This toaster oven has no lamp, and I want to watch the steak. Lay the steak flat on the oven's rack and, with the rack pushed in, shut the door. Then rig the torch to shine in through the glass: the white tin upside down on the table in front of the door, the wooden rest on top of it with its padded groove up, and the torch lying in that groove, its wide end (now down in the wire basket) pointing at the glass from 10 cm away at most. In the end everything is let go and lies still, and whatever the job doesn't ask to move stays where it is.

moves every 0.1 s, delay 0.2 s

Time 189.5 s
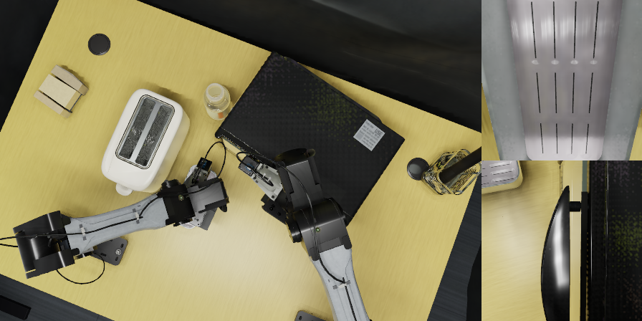C584 R517746264479594526559491580035 L467793252501600499590498457091

L491517496
L492517496
L491517496
L494515497
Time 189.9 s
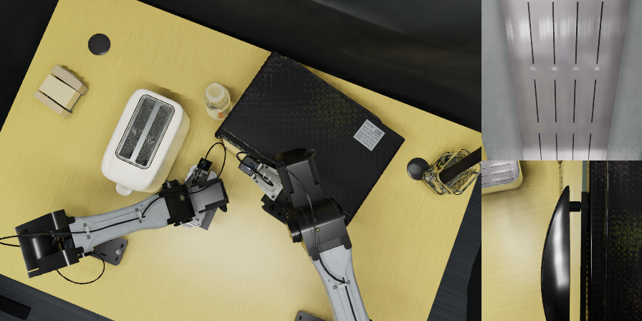C584 R517746264479594526559491580035 L466796252501600499590498457091

L496514498499500501500
L498513499
L495510498
L493509497
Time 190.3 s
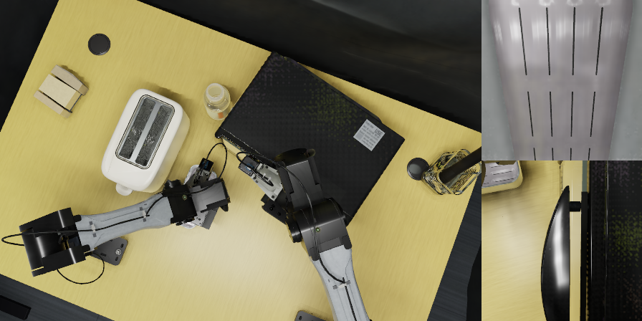C584 R517746264479594526559491580035 L468799253503600500590498457091

L493507496
L493507496
L493507496
L493507496
L494506497
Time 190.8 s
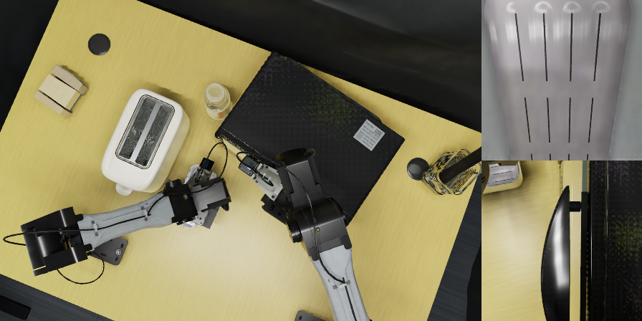C584 R517746264479594526559491580035 L467800253502600499590498457091

L497504498
L499502499
hold
hold
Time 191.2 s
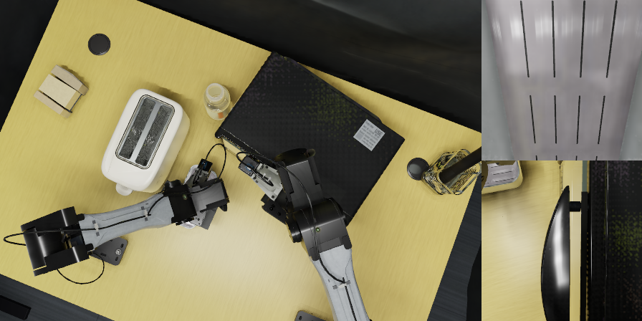C584 R517746264479594526559491580035 L466801252501600499590499457091

hold
L500500500500500500460
L500500500501500500460
L500500500501500500460
L500500500501500500460
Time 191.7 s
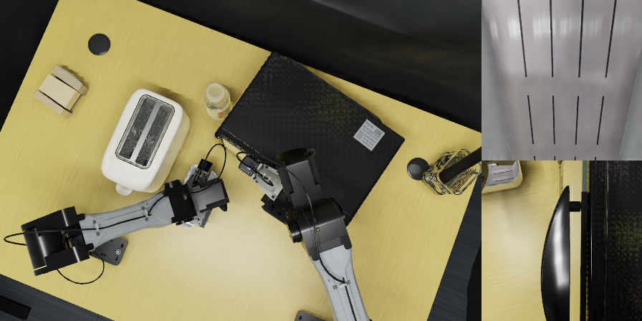C584 R517746264479594526559491580035 L466801252501600498590499457071

L499500500501500500460
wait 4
R499502499500500504500 L502485501501500498490
R498504499500501508500 L504470502502500496490
R498504496499501511500 L509456504503500493490
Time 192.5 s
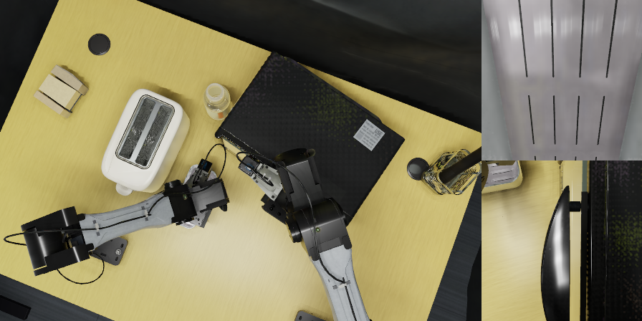C584 R517746264478594526559491580035 L466801252501600498590499457071

R501495494501501510500 L516456506503500491490
R498485492504501514506 L516454504505503484490
R495480491506500518506 L506456499506506482490
R493479489506500520506 L503455497507509478490
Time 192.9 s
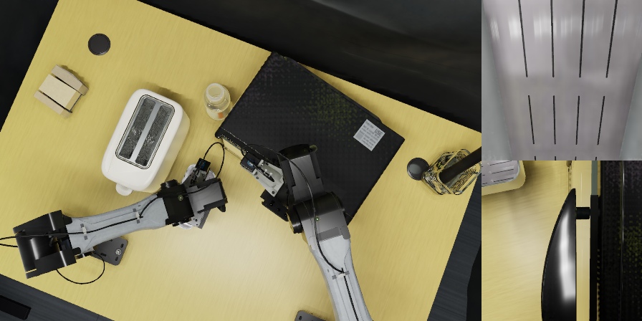C584 R516752265472593523559498580037 L466794252502600499590497457071

R492481489505500521500 L502460496507511477490
R490482488504499522505 L504466496507512477490
R490483488503499523500 L504469496507512477490
R490482488503500523505 L504469495507512477490
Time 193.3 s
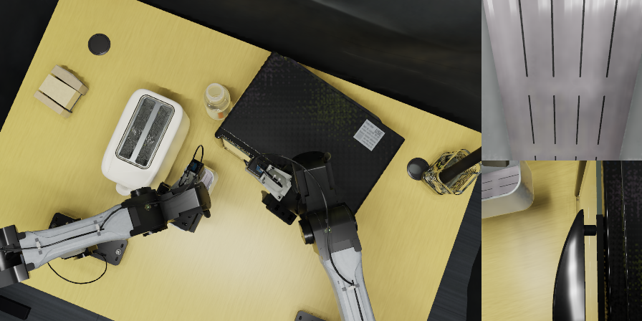C584 R513751264454584529558504581045 L466780252528596506583479449071

R490482487503500523500 L503469494507513477490
R490481486503499523505 L503469495507513477490
R490481486503499523500 L503469495507512477490
R490481486502499523505 L503468495508512477490
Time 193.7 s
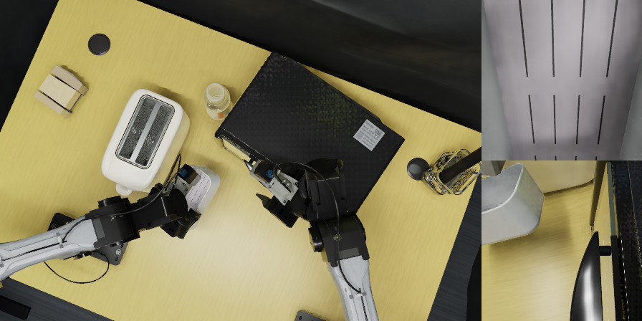C584 R510750263437571532556513582051 L467773251552585510570464438071

R490481485501498523500 L502468494508513477490
R490481485500498523506 L502468494508513477490
R490481484500498523500 L502468492508514477490
R490481483499497522506 L502469491508514477490
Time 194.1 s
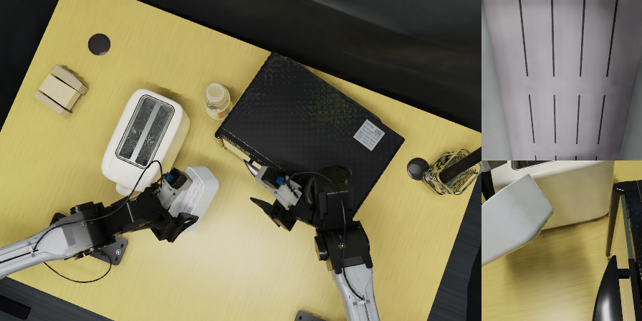C584 R507749262423554534551520584057 L467764251572568510553455429071

R490481482498497522505 L502469490508514477490
R489481482497495522508 L502468490508515477490
R488482480495494521506 L502468489508515477490
R485482478493492520500 L501468487508515477490
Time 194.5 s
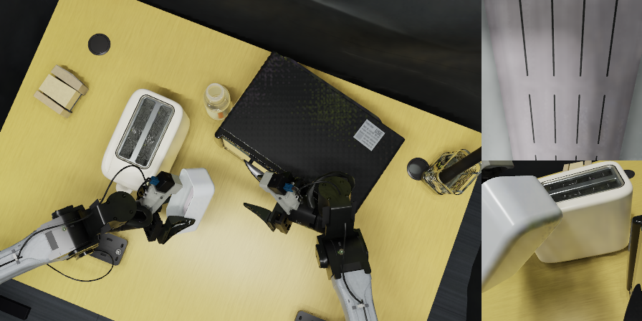C584 R503746260412534534544526586066 L468757250588547508534450420071

R482482477492491520500 L500469485508516477490
R481484477489489518500 L500469485508516478490
R478487476485487516500 L499469485508516478490
R482486479486488512523 L499476486506514483490
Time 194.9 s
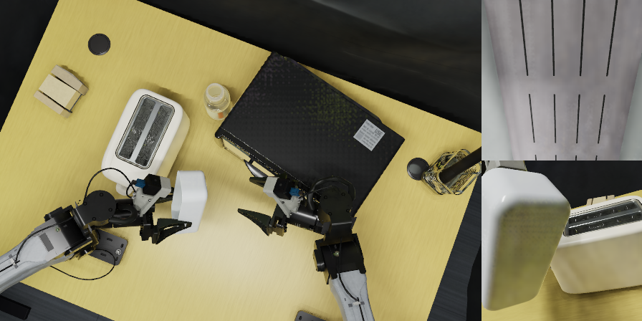C584 R499743258406518529533531589068 L469749250597526502515451414071

R486489484488490509523 L498484487503512489490
R491490488490493506511 L499489489501509493490
R492491490492495505500 L499489492501507493490
R493492491494496504500 L499490494500506494490
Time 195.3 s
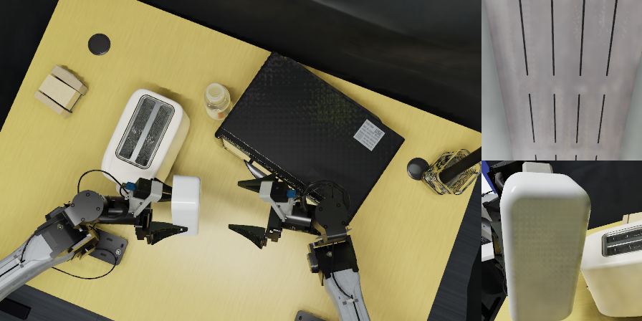C584 R494738253402506517518540590091 L469743248599507492496457410071

R493493492495496503500 L499493496499505496490
R494494493496497503500 L499493496499504496490
R494492494497497503500 L499492496500504496490
R494494495496497502500 L499492496500503496490
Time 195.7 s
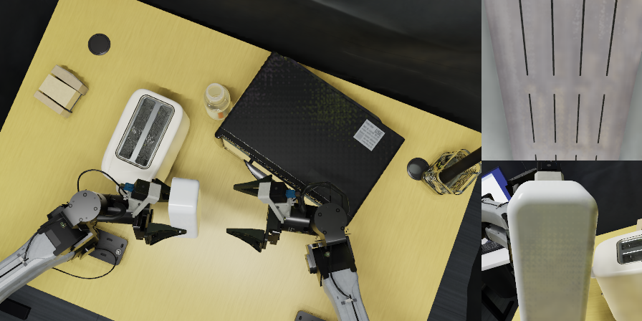C584 R493735252401503515514542590091 L469742248599502489491458410071

R495498496496498501500 L499493497500503497490
R496498497497498501500 L499494497
R497498497 L498494498
R497499498 L498494498
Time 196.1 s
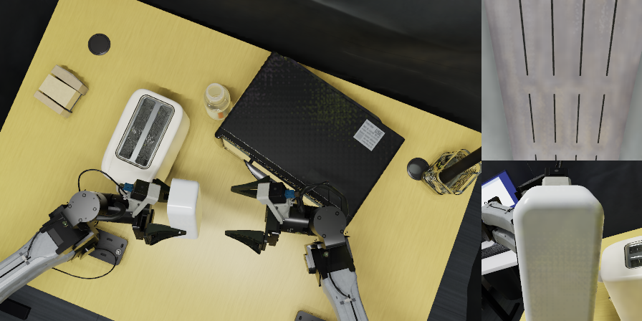C584 R492734251401501513512543589091 L469742247599500487488459410071

R497499498 L498494498
R498499498 L499494498
R499499499 L499495499
L500496500
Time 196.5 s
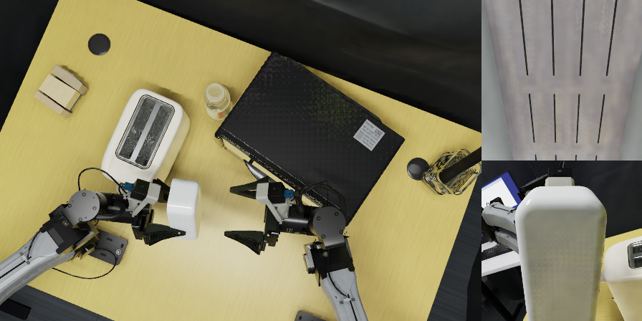C584 R491734251401501512511545589091 L469741247599500486487458410071

L500496500
L500497500
L500497500
L500497501
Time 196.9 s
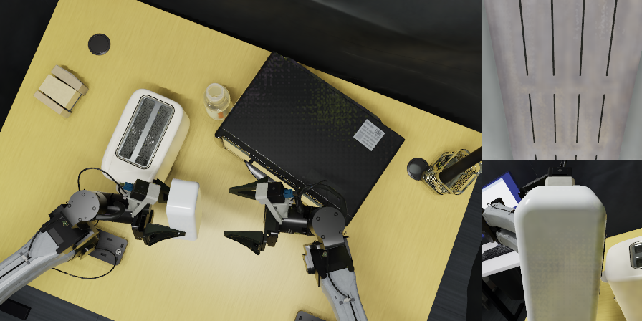C584 R491733250401501512511545589091 L469741247599499485486458410071

L500498501
L500497501
L500497500
L500497500
L500497500
L500497500
L500498500
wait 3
R487493504501501500500
R474487508502502500500
R475485510503503500500
R476485514504505501500
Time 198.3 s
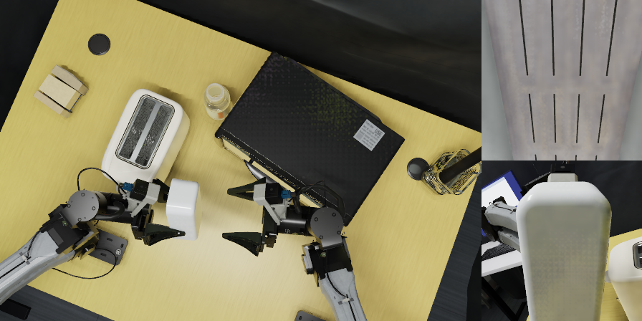C584 R489733249400501510509546589091 L469741247599499485486458410071

R475488515504506501500
R473491514503505500500
R476491514503505500500
R486490514503505501500
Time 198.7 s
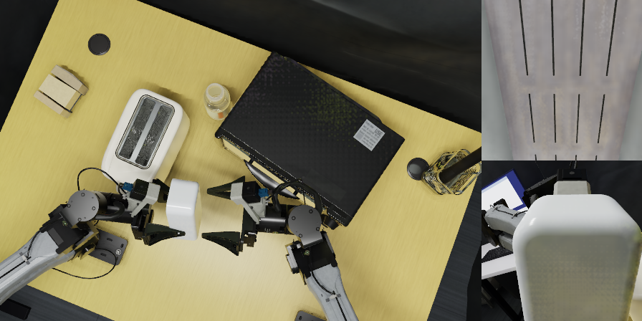C584 R478732250400501508508546589091 L469741247599499485486458410071

R488491513503505501500
R488492512503505501500
R489490510503504501500
R491490510503504501500
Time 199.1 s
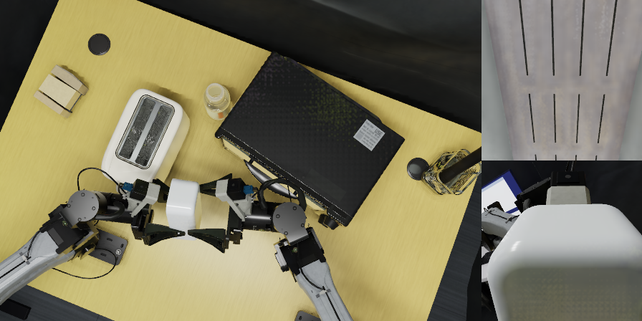C584 R473732252400502509509546588091 L469741247599499485486458410071

R492490510504504501500
R493490510503504501500
R496491509503503501500
R498490509503503501500
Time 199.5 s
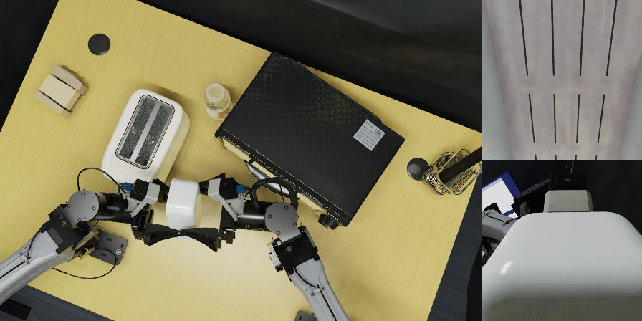C584 R470732252401502510510546588091 L469741247599499485486458410071

R499491508503503501500
R499490508503503501500
R499491508503503501460
R500493506503503501460
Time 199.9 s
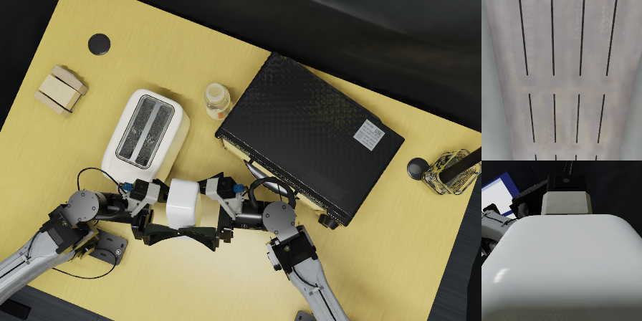C584 R470732253401501511510545589091 L469741247599499485486458410071

R500497503502502500460
R500497503502501500460
R500497503502501500460
R500500502
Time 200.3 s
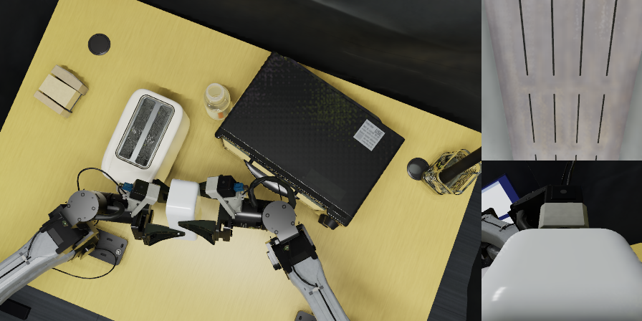C584 R470730253401501511511545589071 L469741247599499485486458410071

R501503500501501500490
R501506499500500499490
R501508499
R501507499
R501507499
R501507499
R501507499
R501507499
R501507499
R501507499
R501507499
R501507499
R501507499
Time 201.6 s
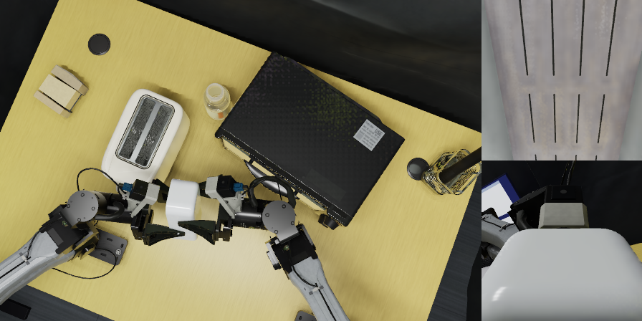C584 R470730253401501511511544589071 L469741247599499485486459410071

R501506499
R501506499
R500506499
R501506499 L500499500499500500522
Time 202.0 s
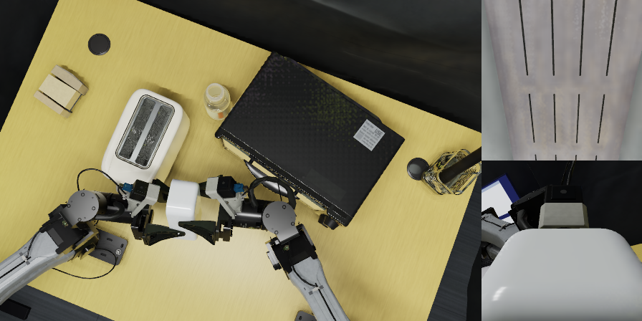C584 R470731253401500511510544589071 L469741247599499485486459410071

R500505499 L500499500499500500522
R500505499 L500499500499500500518
R500495499
R500492498
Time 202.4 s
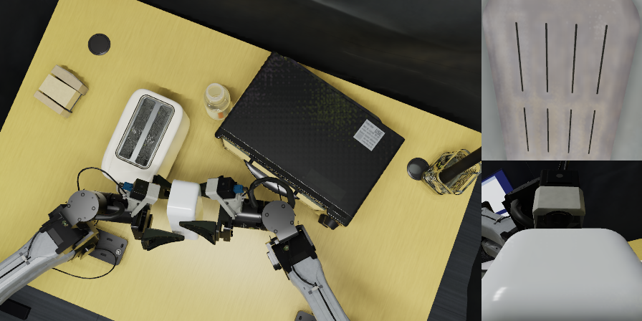C584 R470734253401502512512543590071 L469741247599499485486457411091

R500492498
R514494495497500501490 L488500502
R529496492 L476500503502499500500
R534497490 L473501502
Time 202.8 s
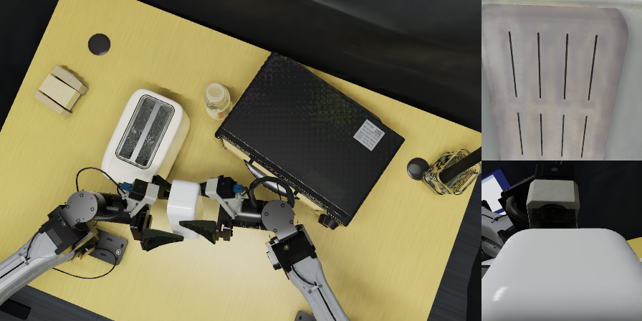C584 R470734253401503512512543589071 L469740247599499486487457411091

R531507490499499496490 L477502507501499504500
R522519487499498492490 L482508516498497509500
R517527487502497491490 L484505521499496510500
R514529489505498491490 L486503521501496509500
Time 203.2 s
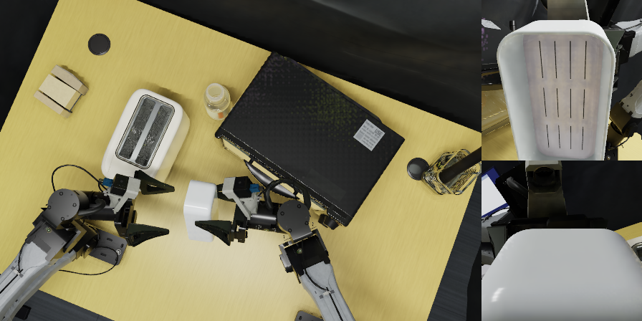C584 R479740252401510514517551585071 L460740252600503494496454411091

R513530491506498490490 L488506521502496509500
R511531492506498489490 L489508522502495509500
R510519496508499492490 L493506516503497506500
R509522499507499492490 L491506517503497507500
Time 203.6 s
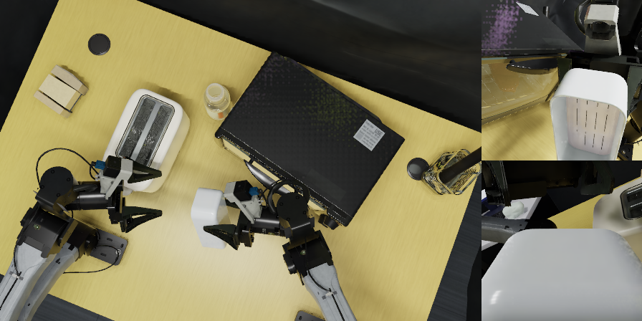C584 R482753248403523511522552583071 L455741260599515503510450414091

R510530499504500489490 L489509520501495509500
R510540498502500487490 L487509526501493510500
R509534501503500490490 L490507520503496508500
R506534502503499487490 L485509524502494511500
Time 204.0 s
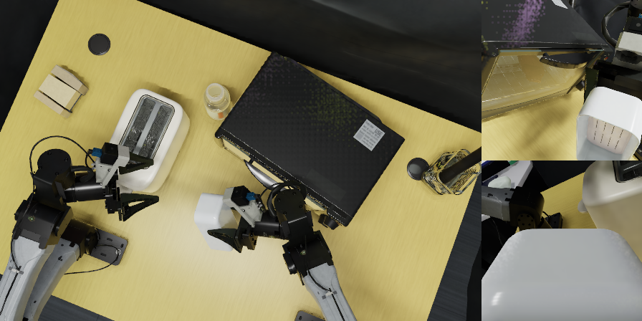C584 R484760247406532510526549584071 L452743266597522509519449416091

R504534501502499484490 L479512529500492514500
R502524504504498487490 L482510528502492512500
R500517507507498487490 L479511529502493513500
R500513506506497485490 L474513529499492515500
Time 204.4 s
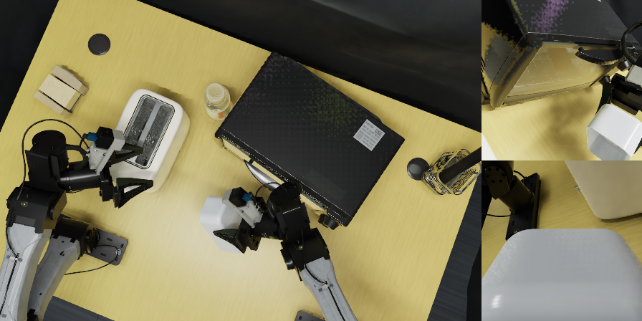C584 R487776245414550509535547581071 L447745275592535516534448422091

R499511505505497487490 L477510526500494513500
R499511507505498486490 L475513527500495514500
R500511507504498485490 L471515526498495515500
R499508507504498487490 L473514525498496514500
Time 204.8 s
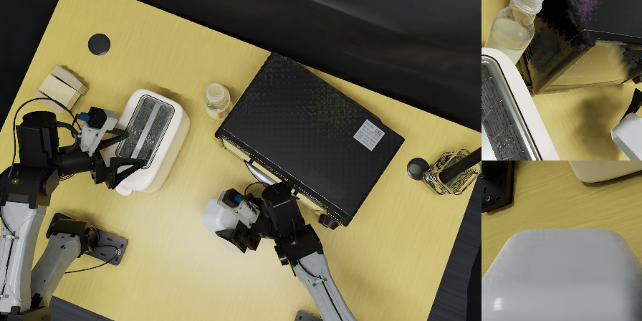C584 R489782245423563507541541581071 L440748283585548521547448428091

R500507508504499486490 L471516524498497516500
R500506507503499485490 L469518524497497517500
R499505507503499486490 L470518523497497516500
R499504508503499486490 L468520522495498516500
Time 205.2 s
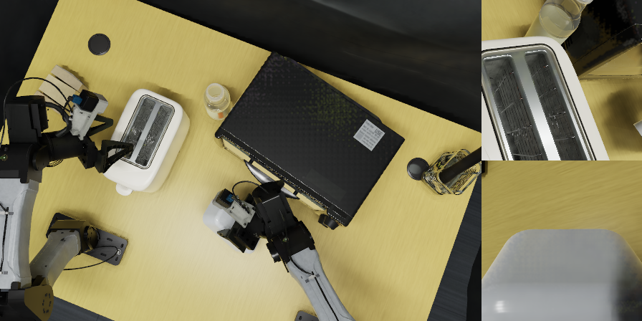C584 R490787244435576505548535581071 L432751292576561524559453434091

R500503508502499485490 L466521521494498517500
R499502509502499486490 L467521521494499516500
R498501509502499486490 L466523519494500517500
R499501508501499485490 L464524519493500518500
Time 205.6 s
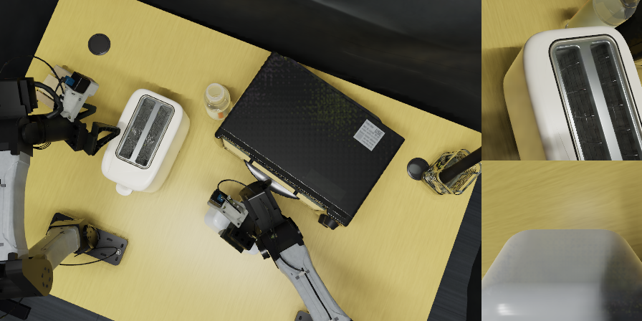C584 R491789244450586503552527581071 L423755300564573522568459440091

R498501508501499486490 L465524518493500517500
R498502509502500486490 L464526517493500517500
R499502508502501485490 L463527516492501518500
R500502508501501486490 L465526515492501517500
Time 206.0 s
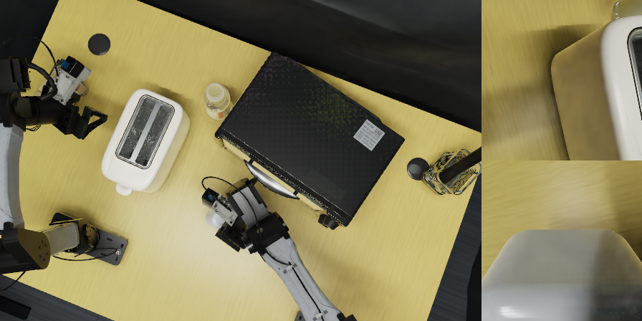C584 R492791244463593501555521581071 L414760307553583520574466442091

R500503508501501485490 L464527515492501517500
R500505508501502485490 L463528515491501518500
R499505508501502485490 L464527513491501517500
R499508507501502486490 L463528513491501517500
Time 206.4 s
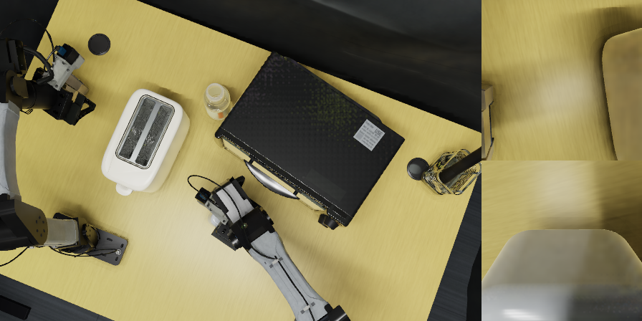C584 R493793244482598498557512581071 L404767316536592515580478444091

R499510508501502487490 L463527512491501517500
R499511507501502488490 L465526511491502517500
R499507507502502492490 L473521505492502513500
R498506506502502496490 L477520502493502511500
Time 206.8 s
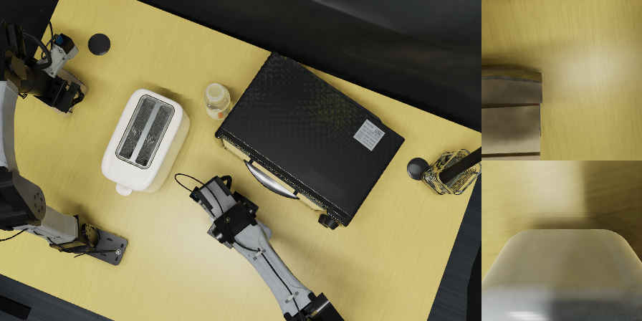C584 R493797244497600496558505581071 L394774323521597510583488445091

R497504506502502499490 L480518502493501509500
R496505504 L481518501493501508500
R496506504 L483518500493501507500
R496507503 L485516498493501506500
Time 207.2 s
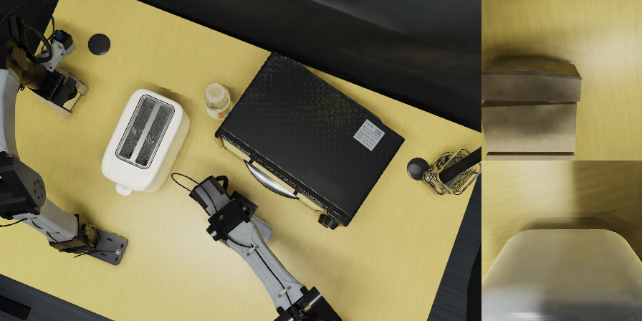C584 R494799245501600497559502581071 L390778325512599506583493445091

R496507502 L486514498494501505500
R497507501 L487514498494501505500
R498508500 L488514497494501505500
R498508500 L488514498494501504500
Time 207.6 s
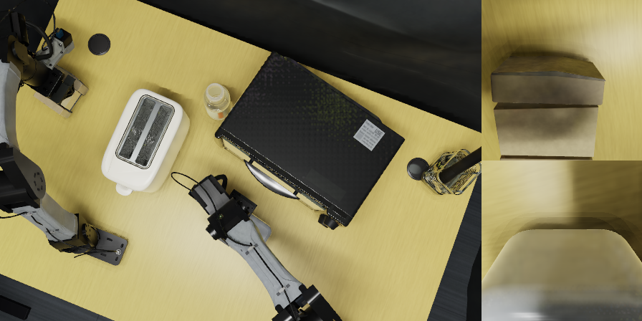C584 R493800246500600498559501581071 L387780327507600503584496445091

R499508499 L490513497494501503500
R499507498 L492511496495501502500
R500506498 L494510495495501502500
R500506498 L495509494496501501500
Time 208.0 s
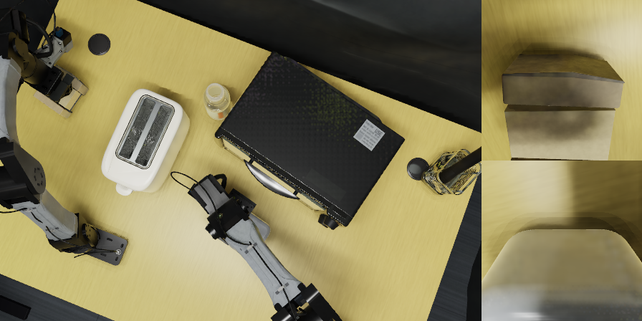C584 R493801246500600499559501581071 L385782328505600502584497445091

R500506498 L495509494496501501500
R500505498 L495509494496501501500
R500503498 L496509494496501501500
R500502498 L498507495496501500500
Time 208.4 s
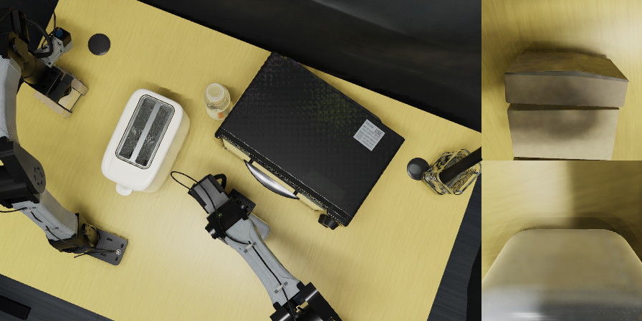C584 R492801246500600498559501580071 L385782328504600501583498445091

L500504496
L500502498
hold
hold
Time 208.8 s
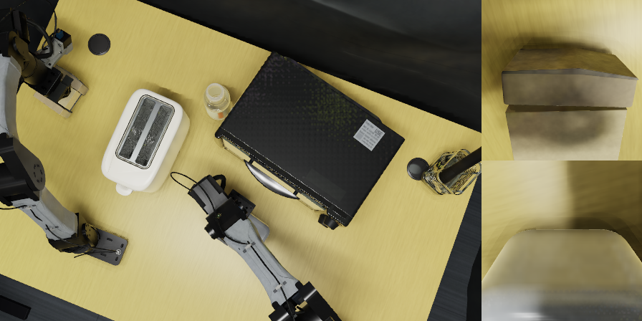C584 R492802246501600498560501580071 L384784327503600499583497444091

hold
hold
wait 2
R500500501500500500522 L503498496
R499499502501500500522 L506496492501499500500
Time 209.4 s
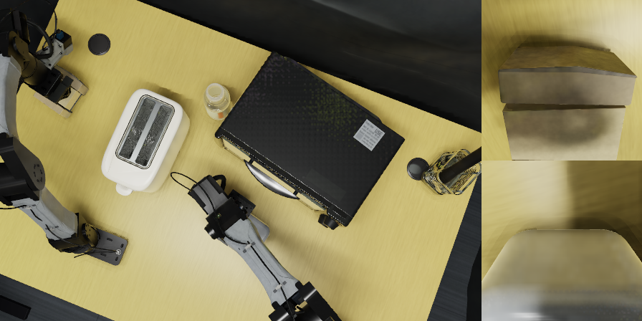C584 R492802245501600498560501580071 L384784327503600498583496444091

R498484503502500501519 L507496491
R497470504503500502500 L509495491
R494457507504500504500 L509490494
R493447511505502508500 L508488495504499501500
